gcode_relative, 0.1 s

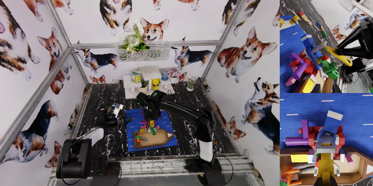R 247 -2 165, 13 -1 -99, 7 -100 2, 7. L 248 132 166, 22 -96 -16, -55 -25 80, 17. Camera -145 74 863, 66 -1 -75, -3 -100 -2

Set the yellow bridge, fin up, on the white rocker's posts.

T1 G91 G1 X0.0 Y0.0 Z0.0 A0.0 B-0.2 C0.0 S0.0
T2 G91 G1 X0.0 Y0.0 Z0.0 A0.0 B0.0 C0.0 S16.0
